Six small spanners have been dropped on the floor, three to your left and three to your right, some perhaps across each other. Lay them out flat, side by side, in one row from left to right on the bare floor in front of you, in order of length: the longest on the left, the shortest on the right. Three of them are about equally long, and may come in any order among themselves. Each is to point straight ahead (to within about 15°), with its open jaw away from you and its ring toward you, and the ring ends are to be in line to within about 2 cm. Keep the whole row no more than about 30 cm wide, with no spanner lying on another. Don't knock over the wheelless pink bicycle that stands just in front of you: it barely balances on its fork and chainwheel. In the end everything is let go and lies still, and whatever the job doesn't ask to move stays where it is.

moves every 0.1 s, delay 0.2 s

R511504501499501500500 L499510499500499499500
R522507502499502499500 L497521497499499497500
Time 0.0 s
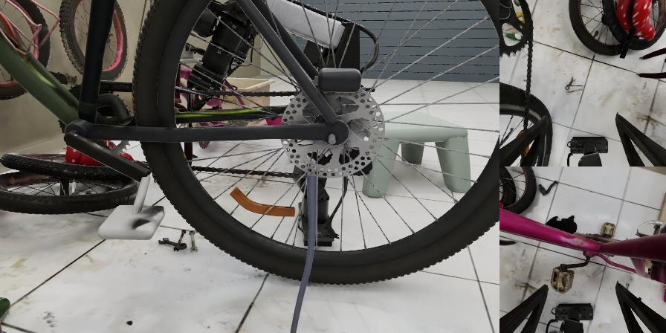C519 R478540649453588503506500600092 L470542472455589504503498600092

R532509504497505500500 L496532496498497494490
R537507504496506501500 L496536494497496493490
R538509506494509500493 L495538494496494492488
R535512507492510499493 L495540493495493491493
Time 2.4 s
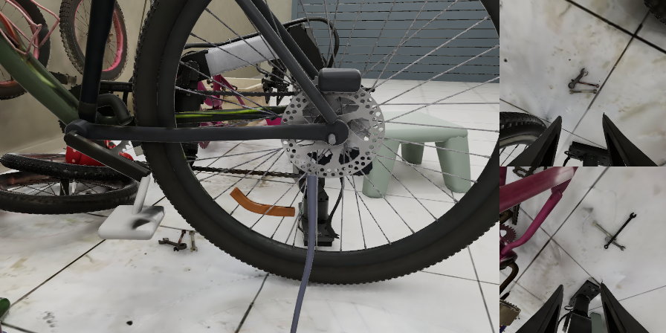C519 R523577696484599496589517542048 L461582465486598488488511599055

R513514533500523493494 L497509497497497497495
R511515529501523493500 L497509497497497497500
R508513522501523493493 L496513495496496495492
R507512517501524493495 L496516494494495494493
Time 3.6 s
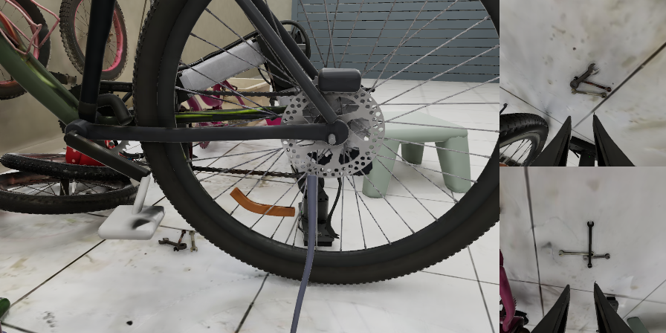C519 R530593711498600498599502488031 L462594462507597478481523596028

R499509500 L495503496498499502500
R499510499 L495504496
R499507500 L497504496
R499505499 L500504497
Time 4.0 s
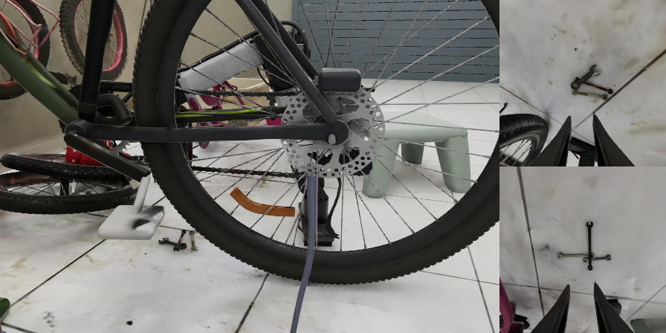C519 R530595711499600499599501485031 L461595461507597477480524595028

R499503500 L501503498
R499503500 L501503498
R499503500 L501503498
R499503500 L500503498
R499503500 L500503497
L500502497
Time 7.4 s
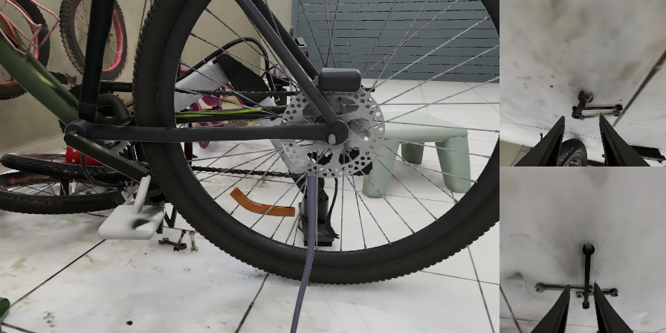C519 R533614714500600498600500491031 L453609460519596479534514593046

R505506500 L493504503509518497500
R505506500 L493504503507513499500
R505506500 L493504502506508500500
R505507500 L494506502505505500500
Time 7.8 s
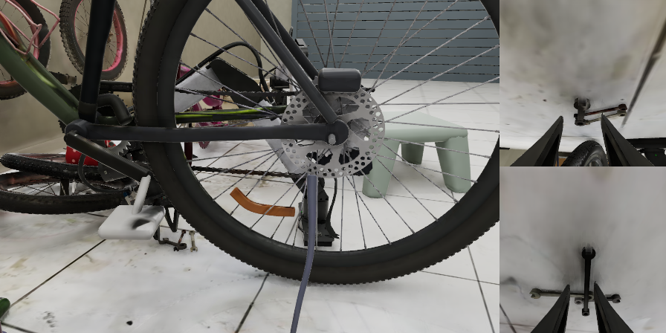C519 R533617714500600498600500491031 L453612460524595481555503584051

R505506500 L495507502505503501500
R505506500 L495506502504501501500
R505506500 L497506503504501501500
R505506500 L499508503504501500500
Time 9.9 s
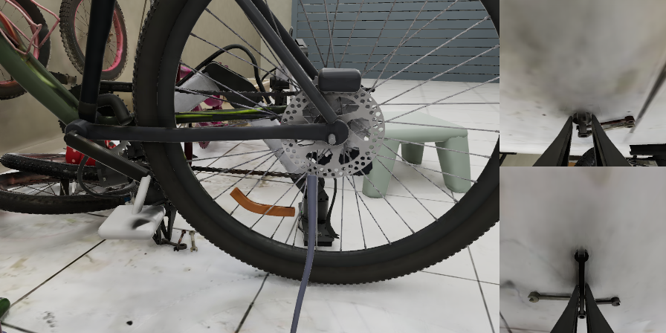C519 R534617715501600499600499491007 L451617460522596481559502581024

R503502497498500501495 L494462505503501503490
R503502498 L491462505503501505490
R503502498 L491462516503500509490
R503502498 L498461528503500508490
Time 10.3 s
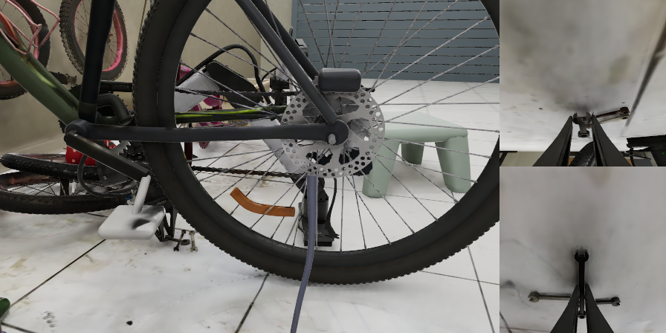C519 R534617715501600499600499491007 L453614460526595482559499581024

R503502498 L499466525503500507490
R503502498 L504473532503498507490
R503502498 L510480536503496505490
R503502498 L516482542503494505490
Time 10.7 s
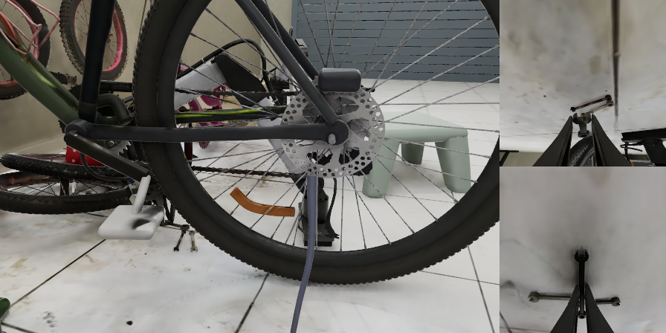C519 R534617715501600499600499491007 L453607465522596481560502580024

R503502498 L516482546504493505490
R503502498 L517483546504491506490
R503502498 L516484545504490506490
R503502498 L517485545504490505490
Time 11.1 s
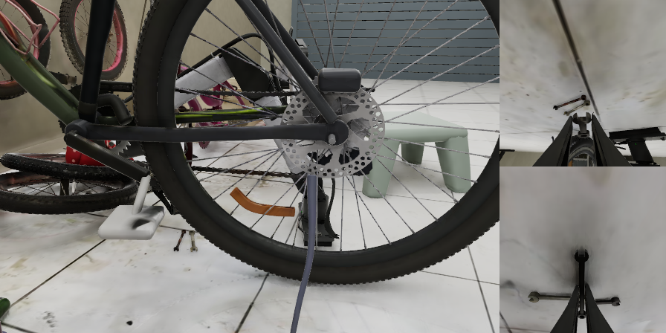C519 R534617715501600499600499491007 L458605477521596482558503582024

R503502498 L517486545504489505490
R503502498 L517487546505489505490
R503502498 L517488546505489505490
R503502498 L517488546505489505490
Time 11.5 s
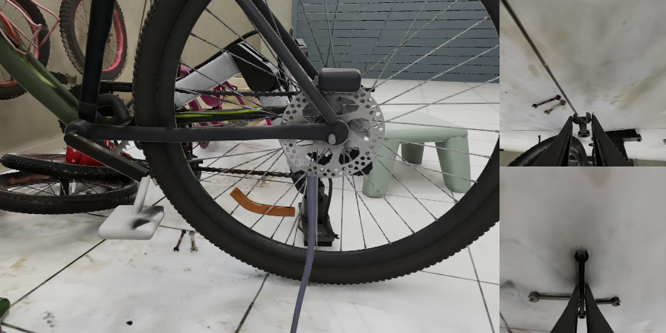C519 R534617715501600499600499491007 L463604490520596483552504585024

R503502498 L518488546505489504490
R503502498 L518489546505489504490
R503502498 L518489546505489504490
R503502498 L519489545505489504490
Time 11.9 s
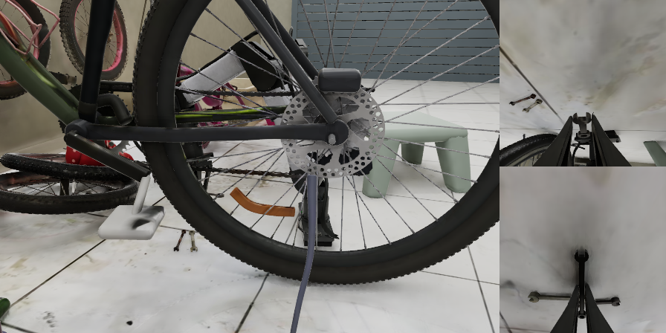C519 R534617715501600499600499491007 L468603502520597484547505588024

R503502498 L518489546505488504490
R503502498 L518489546506488503490
R503502498 L517490546506488503490
R503502498 L515490547506489503490
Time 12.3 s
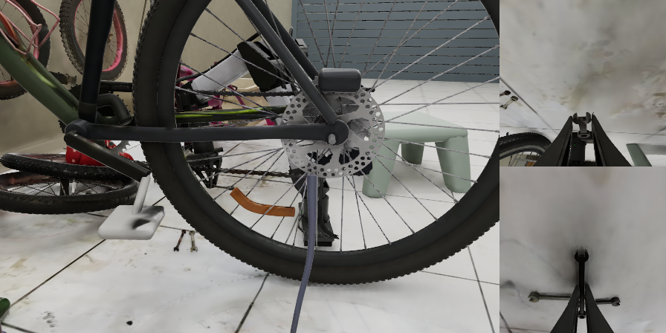C519 R534617715501600499600499491007 L475604517519597485540507592024

R503502498 L514491549506489503490
R503502498 L512491551506489503490
R503502498 L512494551506489502490
R503502498 L513496550505489501490
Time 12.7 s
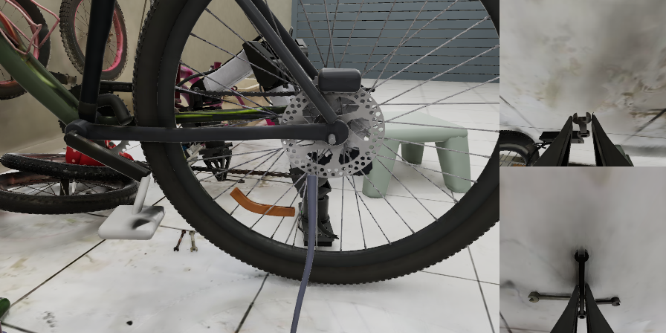C519 R534617715501600499600499491007 L481603529517598487532507594024

R503502498 L513497550505489501490
R503502498 L513497551505489501490
R503502498 L513497551505489501490
R503502498 L513497551505489500490
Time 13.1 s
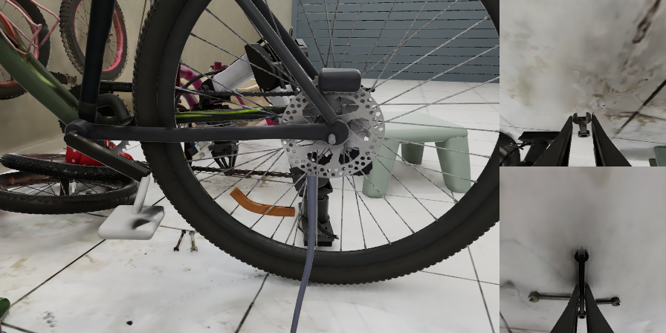C519 R534617715501600499600499491007 L485604543515598489525507597024

R503502498 L514498550505489500490
R503502498 L514499549505490500490
R503502498 L515500548505490499490
R503502498 L513502544505490499490
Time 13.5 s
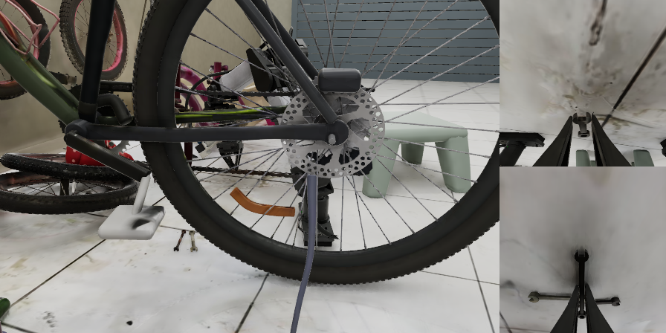C519 R534617715501600499600499491007 L489606557514599492517506598024

R503502498 L512504540504491499490
R503502498 L509506532504492499490
R503502498 L507507528504493499490
R503502498 L504507521504495499490
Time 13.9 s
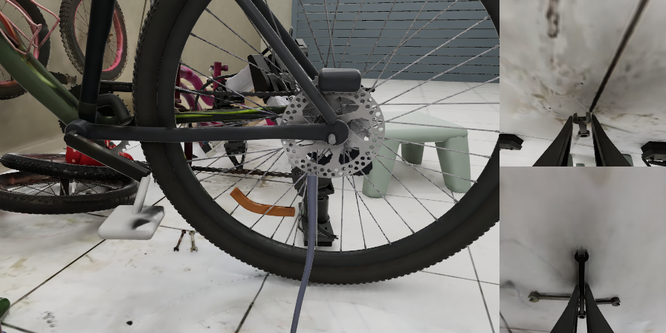C519 R534617715501600499600499491007 L493610569513599493509505599024

R503502498 L502507517504496499490
R503502498 L502505513504498498490
R503502498 L503504510504499498490
R503502498 L504504509504500498490
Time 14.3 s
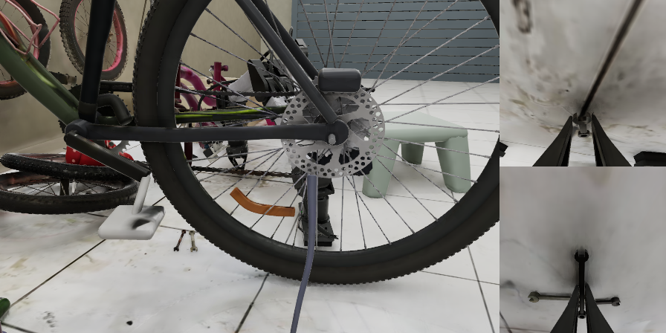C519 R534617715501600499600499491007 L493614573513599495504505600024

R503502498 L504505506502500497490
R503502498 L506506502501500497490
R503502498 L506508502501500497490
R503502498 L506510501500500497490
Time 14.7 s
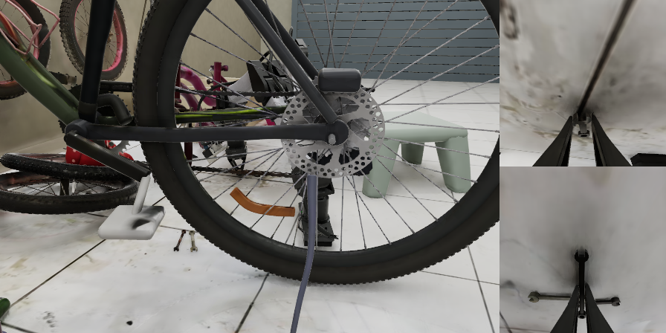C519 R534617715501600499600499491007 L492615575512599497503502600024

R503502498 L505511499
R503502498 L505511499
R503502498 L505511498
R503502498 L504510498
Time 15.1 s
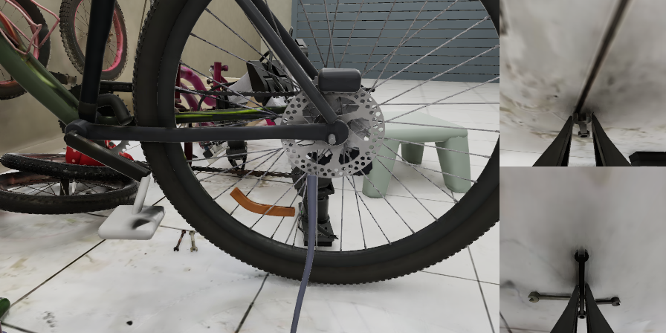C519 R534617715501600499600499491007 L493616576513599499503500600024

R503502498 L504510498
R503502498 L504510497
R503502498 L504510497
R503502498 L504510497
R503502498 L504510497
R503496502501500501495 L502500501500500499514
R502491506503500501495 L500489505502500500500
R502476504 L500488505502500500507
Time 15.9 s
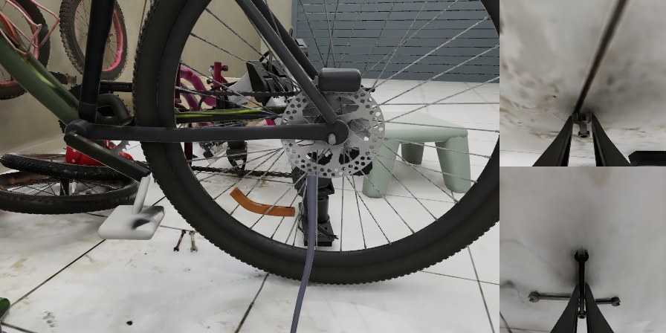C519 R534617715501600499600499491007 L493616576514599500503500600025

R501461503 L500486505
R501460506504500502495 L499485507
R495448505509499502495 L498470504503500501509
R490440492509499502495 L496455503504500501509
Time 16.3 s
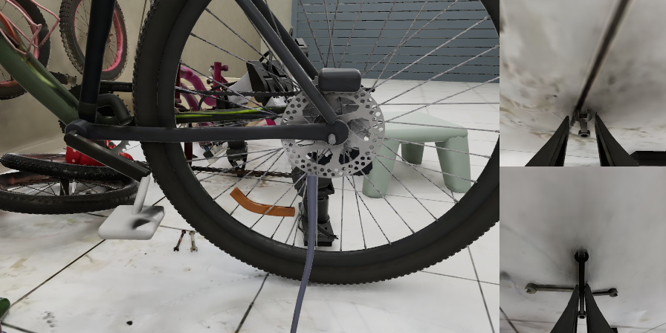C519 R534615712502600494600498491007 L493616575514599499503500600033

R487442483508498502495 L492457492505499502505
R484449483509497503495 L488462483507498503500
R486459479507497502495 L486471469506495503500
R486464474505496502495 L485482462504492503500
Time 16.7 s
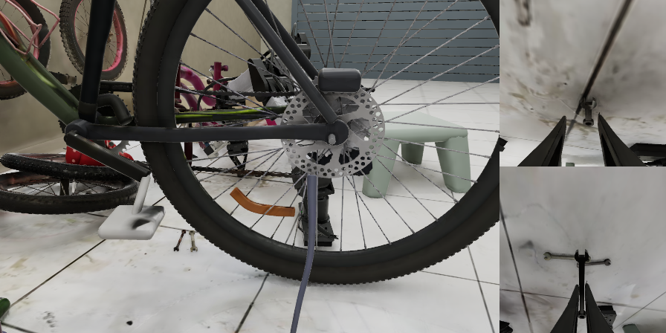C519 R532601706501600497600498494007 L494610572516599497502503600042

R487467470504495502495 L487488463502491502500
R487468469504494502495 L489490466501490502500
R487468469505493503495 L489489470502489503500
R487468469506492503495 L490487472502488503500
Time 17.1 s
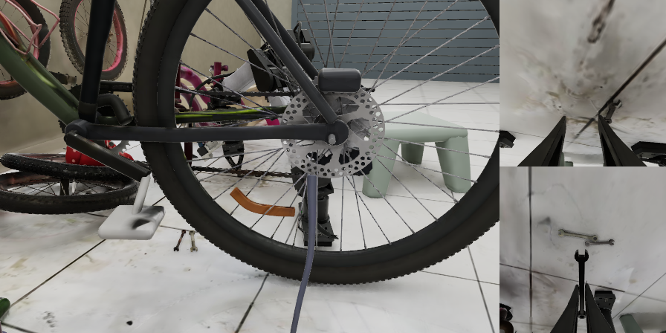C519 R528592699501600499600499499007 L490608561515599499494502600042

R487468468508491504495 L490486475502488503500
R488467468510491506495 L490487477502489503500
R492475477509494505495 L492488484502492503500
R492474477508496506495 L494487487502493503500
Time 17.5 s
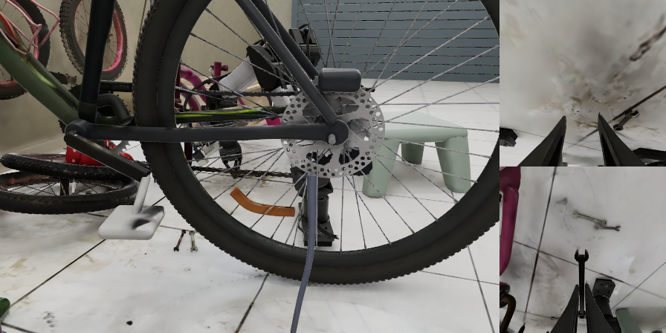C519 R523582687499600504599501511007 L488608550514599499481504598042

R491473474507496506495 L494487489502494503500
R489468470509495508495 L493487488502493503500
R492472478509497507495 L493488491503494503500
R491471479509497509495 L494488490503494503500
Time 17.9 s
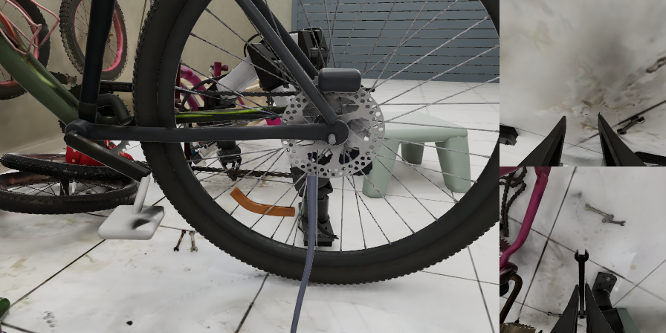C519 R520575678494599511598504520007 L487608545514599498474505596042

R490469476509495511495 L494488488503494503500
R490468478510495511495 L494487489502494503500
R489465476510494513495 L493487488502494503496
R488466473508493514495 L493487486502493503500
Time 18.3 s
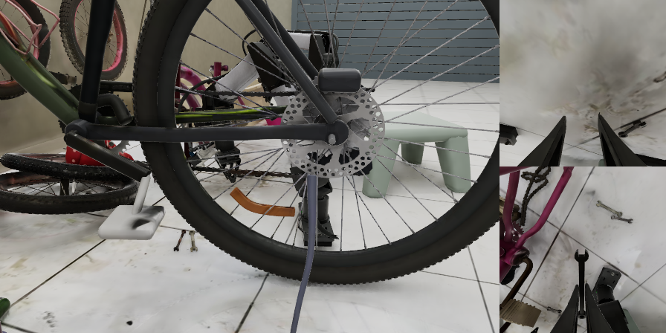C519 R517569669487598517596508527007 L486608541513599499468506595042

R488468468506492514495 L493488483502492503500
R488469466503493514495 L492487483502492503500
R488473464500493513495 L492487484502492504500
R488477464497493511495 L492487484502492504500
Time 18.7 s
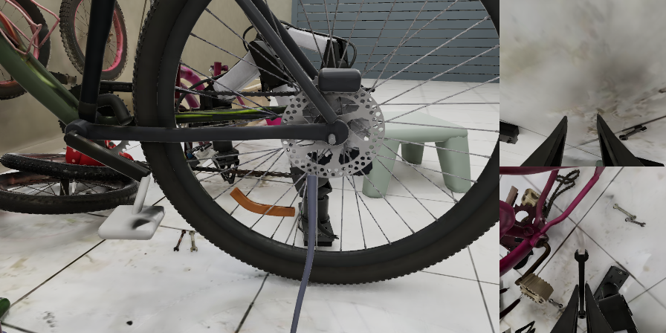C519 R512562659474595520590516540007 L484608536513599499461506592039

R489481462495494510495 L493487484502492503500
R489483462494494509495 L492488483502492503500
R490485462492495507495 L493488483502492503500
R491487462492495506495 L493488483501492503500
